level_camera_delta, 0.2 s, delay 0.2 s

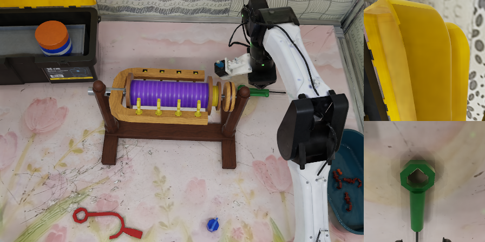R 243 782 500, 21 98 6, 1 -6 100, 30. L -463 563 594, -10 56 82, 4 -82 57, 87. Camera 843, 4 90 43, 100 -4 0

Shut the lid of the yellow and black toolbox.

R500500500500500500501 L499505515500500500501
